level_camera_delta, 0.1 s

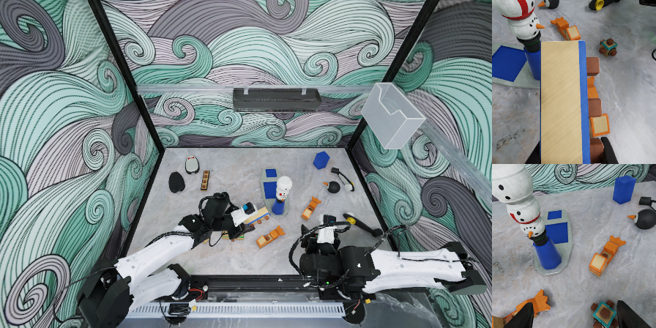R 245 695 298, -7 42 91, 99 14 1, 67. L 16 724 329, 76 59 28, 35 1 -94, 43. Camera 869, 0 75 66, 100 0 0

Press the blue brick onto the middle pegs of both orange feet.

R467489501519499526499 L523472514508490479457
